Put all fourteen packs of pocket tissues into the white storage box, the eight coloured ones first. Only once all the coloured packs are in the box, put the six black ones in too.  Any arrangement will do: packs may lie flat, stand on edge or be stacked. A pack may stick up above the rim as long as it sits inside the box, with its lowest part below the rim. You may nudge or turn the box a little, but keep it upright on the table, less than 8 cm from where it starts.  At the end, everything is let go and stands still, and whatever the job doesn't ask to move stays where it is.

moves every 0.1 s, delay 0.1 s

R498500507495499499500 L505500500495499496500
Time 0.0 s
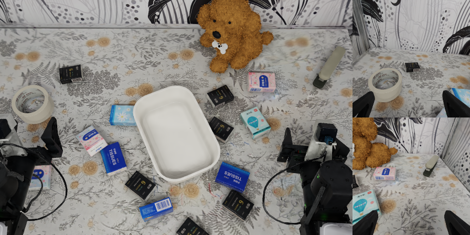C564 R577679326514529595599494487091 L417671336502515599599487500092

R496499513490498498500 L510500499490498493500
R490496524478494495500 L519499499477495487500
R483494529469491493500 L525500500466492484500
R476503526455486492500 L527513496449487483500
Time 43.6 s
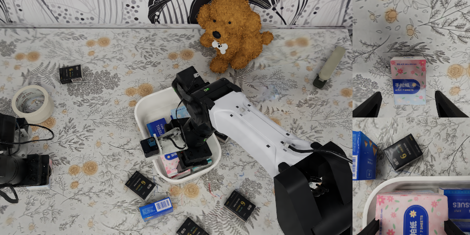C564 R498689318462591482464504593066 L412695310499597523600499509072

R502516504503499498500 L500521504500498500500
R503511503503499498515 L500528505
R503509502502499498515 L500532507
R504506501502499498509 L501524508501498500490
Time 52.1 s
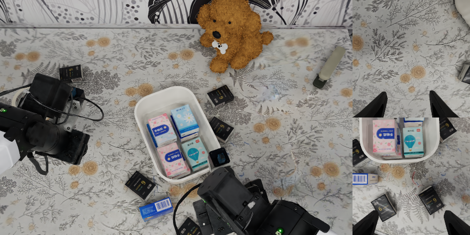C564 R524672288485590541594501533089 L439678320506597524595502470058

L503495502502501497500
L502499501
hold
hold
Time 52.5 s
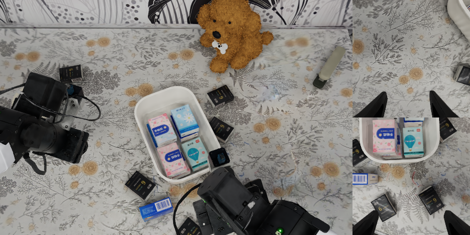C564 R524672288485590541594501533089 L440676321509596526595499470058

hold
hold
R493499498
R485499496501498499500
R467498493
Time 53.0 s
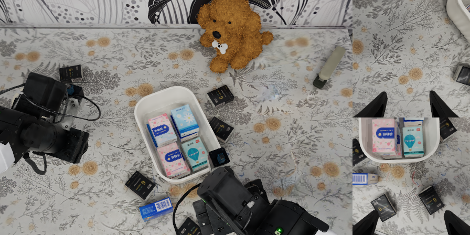C564 R523673288486591540594500534089 L440676321509596526595499469058

R450494492502498500500
R437495494503501502500
R433499495503504504500
R441507497503506504500
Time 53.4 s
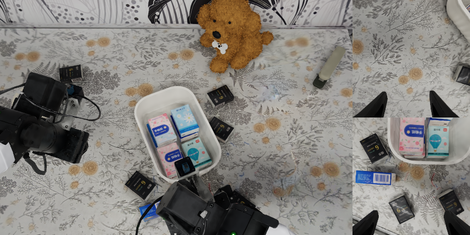C564 R508675284487592538592497539089 L440676321509596526595499469058

R449512501503507505500
R465513505503507505500
R474512507503506505500
R482507507503504505500
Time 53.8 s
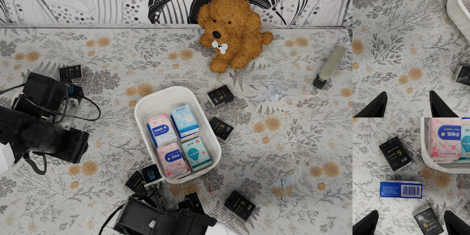C564 R494683284488592538594498535089 L440676321509596526595499469058

R485505506503503504500
R489503505503502503500
R492503504503502502500
R495501502502501502500
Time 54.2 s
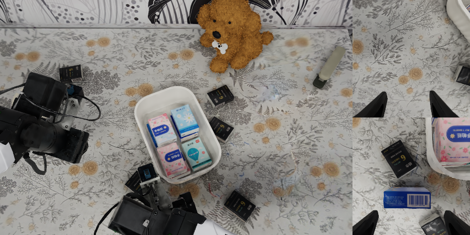C564 R491685285486591540594500534089 L440676321509596526595499469058

R497500501
hold
hold
hold
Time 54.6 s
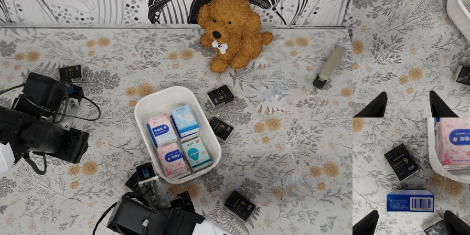C564 R490685286484590540594501533089 L440676321509596526595499469058

hold
hold
hold
hold
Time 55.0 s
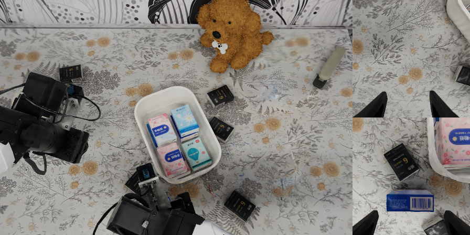C564 R490685286485590541594501533089 L440676321509596526595499469058

hold
hold
R499511502
R497521504
R497526506
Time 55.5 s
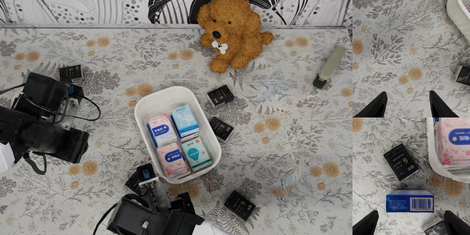C564 R490688286485590541594500533089 L440676321509596526595499469058

R495525508
R494516507
R494510506
R496504505
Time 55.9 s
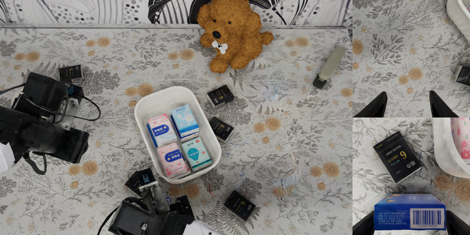C564 R489695286486590541594499533089 L440676321509596526595499469058

R497501504
R498500504
R500501503
R500501503
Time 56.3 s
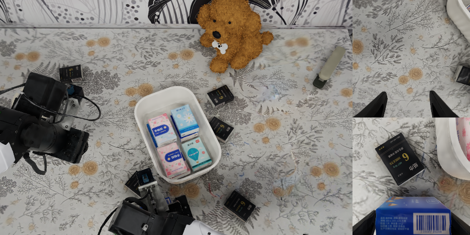C564 R489695286485590541594501533089 L440676321509596526595499469058

R501501503
R501501502
hold
hold
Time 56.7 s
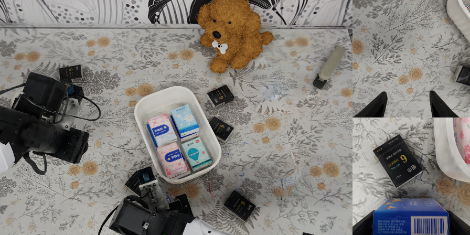C564 R489695287485590542595500533089 L440676321509596526595499469058

hold
hold
hold
hold
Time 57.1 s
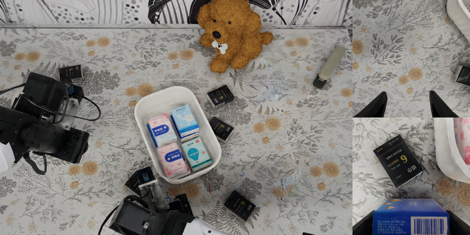C564 R489696287485590541594500533089 L440676321509596526595499469058

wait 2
R500500500500501500463
R500500500500501500463
R499500500500501500481
R500500500500501500488
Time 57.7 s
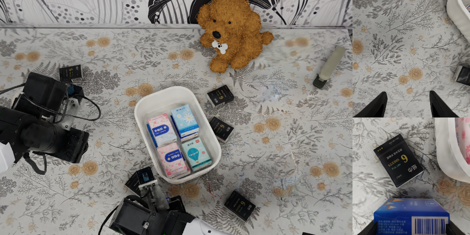C564 R489696287485590541594500533066 L440676321509596526595499469058

R500500500500501500488
R500499500500501500488
R500497500
R500495500
R500486500
R500477500
R500457500
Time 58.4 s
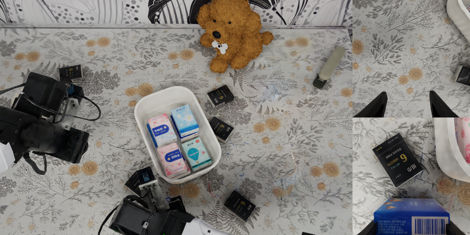C564 R489695287486590541594500533066 L440676321509596526595499469058

R499439501
R500429501
R503430500
R509444513
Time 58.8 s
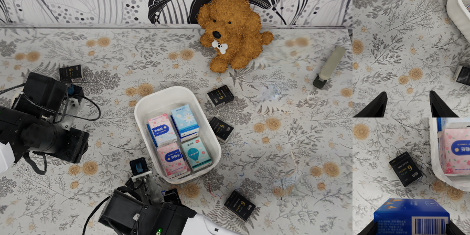C564 R486677288483589542594502533066 L440676321509596526595499469058

R512456526498502498490
R513467550498502496490
R509476566497499495490
R506491575497495493490
